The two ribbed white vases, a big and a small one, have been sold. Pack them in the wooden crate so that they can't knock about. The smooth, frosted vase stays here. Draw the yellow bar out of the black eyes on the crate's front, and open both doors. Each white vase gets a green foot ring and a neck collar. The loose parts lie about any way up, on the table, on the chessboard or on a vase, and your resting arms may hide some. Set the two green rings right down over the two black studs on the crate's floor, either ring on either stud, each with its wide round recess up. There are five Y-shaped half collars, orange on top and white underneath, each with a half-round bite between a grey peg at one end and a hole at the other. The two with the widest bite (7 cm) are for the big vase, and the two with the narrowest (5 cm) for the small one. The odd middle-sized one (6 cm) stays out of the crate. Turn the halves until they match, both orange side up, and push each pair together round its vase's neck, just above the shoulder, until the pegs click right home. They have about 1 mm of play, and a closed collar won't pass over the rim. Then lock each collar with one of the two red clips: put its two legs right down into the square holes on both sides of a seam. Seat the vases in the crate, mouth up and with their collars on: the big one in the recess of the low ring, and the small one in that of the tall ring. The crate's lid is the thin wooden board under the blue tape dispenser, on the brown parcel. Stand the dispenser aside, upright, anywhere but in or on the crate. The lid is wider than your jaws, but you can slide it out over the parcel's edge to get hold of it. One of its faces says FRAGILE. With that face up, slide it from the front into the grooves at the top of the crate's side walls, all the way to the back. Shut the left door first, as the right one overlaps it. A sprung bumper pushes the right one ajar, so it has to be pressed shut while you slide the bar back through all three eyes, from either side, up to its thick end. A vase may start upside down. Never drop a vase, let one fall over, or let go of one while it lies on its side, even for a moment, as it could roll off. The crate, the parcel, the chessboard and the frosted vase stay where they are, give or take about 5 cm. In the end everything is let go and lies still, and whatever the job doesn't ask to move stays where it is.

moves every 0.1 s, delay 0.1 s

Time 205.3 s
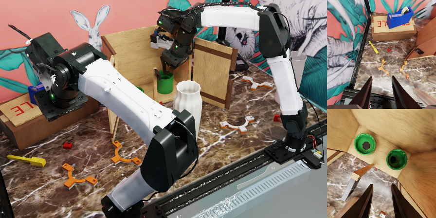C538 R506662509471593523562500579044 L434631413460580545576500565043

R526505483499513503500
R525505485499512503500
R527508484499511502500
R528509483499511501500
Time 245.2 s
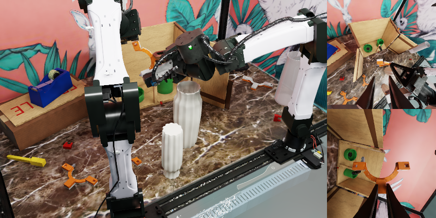C538 R496623467437523574472404505019 L479604459525570567596472493029

L498504499
L498504499
L498504499
L498503499
L498504499
L499503499
L499503499
L499503499
L499503499
L499503499
L499504499
L499504499
R505498502498499499490 L500504498501502501508
R510496503495497497490 L502505497503506502508
R515495504493496496490 L503503495507509503500
R518494505492495495490 L504496495511511504500
R526489506489494495490 L503502490513514505511
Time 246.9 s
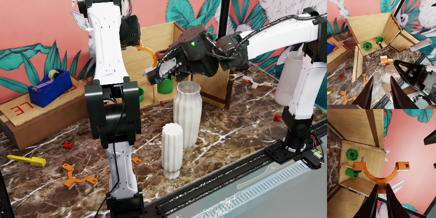C538 R498623468435527572470405509019 L479609458527572564596473491037

R533485507486493494490 L502511488512516506511
R532484506486494494490 L501516488510515506506
R535486501485494494490 L498519490510515506500
R535495496485493492490 L495522490510515506500
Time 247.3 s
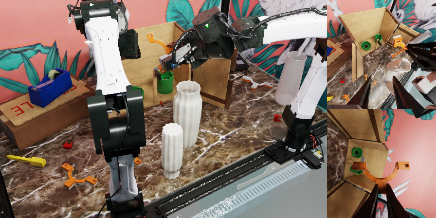C538 R508617471433536565468407519019 L478615454531570564595477479047

R539502494484493489490 L492528487509515506500
R530504495487495490490 L496517491509513505500
R529502493486495491490 L496517491509513506500
R529503491485495492490 L495519491510514506500
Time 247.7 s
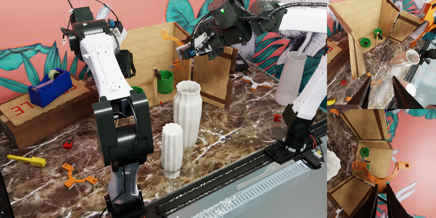C538 R518615471432548556462412529019 L475626449535570563593481470047

R533503490483495492490 L491529487509514506500
R528501491486496494490 L494521490508512505500
R526501490486496494490 L495521491508512505500
R524503489485496494490 L494521491509513505500
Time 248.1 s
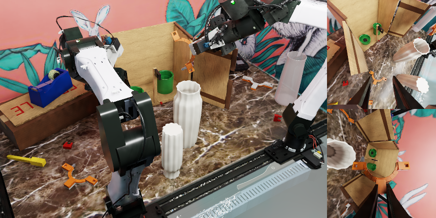C538 R526615469433558546457419539019 L471636446537570561591485462047

R526504488483496494490 L491530487508513505500
R522503490486497495490 L494523490507511504500
R520502489486497496490 L496521492507511504500
R517504489486497496490 L496521493507511503500
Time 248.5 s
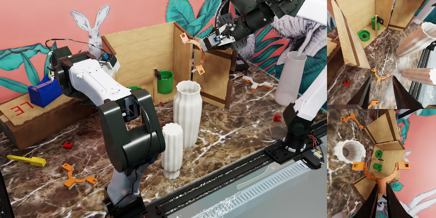C538 R533615467434566536454427550019 L467646442539570560588490454047

R517505489485497496490 L493528491505511503500
R517504489485497496490 L492533489504511502500
R517506489484497496490 L493532489504511502500
R515509489484497496490 L493530488505511503500
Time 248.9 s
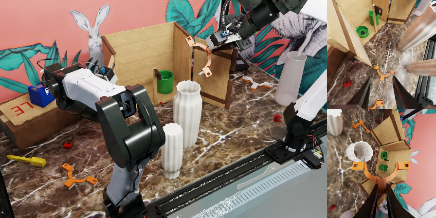C538 R537617466435572527452435559019 L462657438541570558585493448047

R515513488483497495490 L494528489506511503500
R514516487483496495490 L494528489506511503500
R513519488482497495490 L494532487505512504500
R512520488481497495490 L493535485504513504500
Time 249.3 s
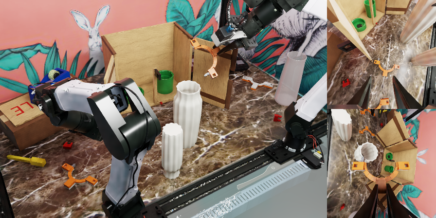C538 R540618466436575518452443566019 L459666435542571556582496443047

R511519488480497496490 L492537483504514505500
R508514488483497497490 L495528486503512504500
R507517488481496497490 L495529486502512504500
R506521489478496498490 L494531485501512503500
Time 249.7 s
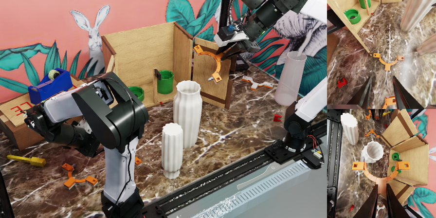C538 R543623466437578507452454575019 L455676431545572553576501435047

R501529495474498499490 L498531485499511499500
R494531497473498501490 L504527486498509497500
R490530496474498502490 L508515491499507497500
R489527495476498503490 L508506493500504498500
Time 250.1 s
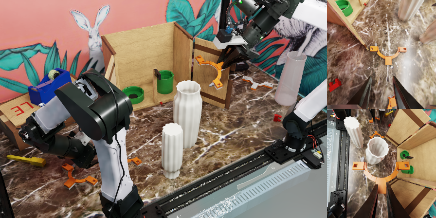C538 R544632468439579493456473586019 L452685428548572549570501429047

R491519493481498502490 L508502494499503497500
R492514493483498503490 L508502494499502497500
R493511493485498503490 L508501494498501496500
R495514494485498502490 L508501494498501496500
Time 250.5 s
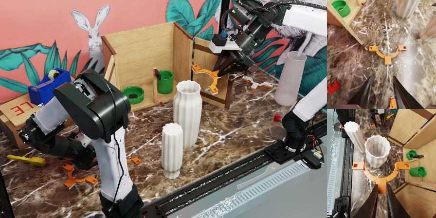C538 R542639468437576482458485589019 L452686428549572549568503427047

R496511493488498500490 L508501493498501496500
R497509493489498500490 L508501493498500496500
R498508493491498500490 L508501494498500496500
R499510493490498499490 L509501494498500496500
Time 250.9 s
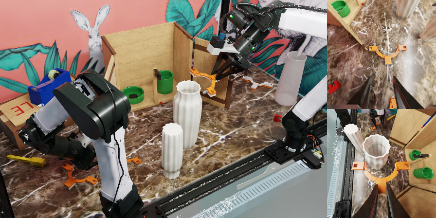C538 R541642469436573478459491591019 L452686428549572549568504427047

R499511493490498499490 L509501494498500496500
R499511494490498499490 L509501493497500495500
R500509493491498499490 L509501494497500495500
R500506493492498499490 L509501494498500495500
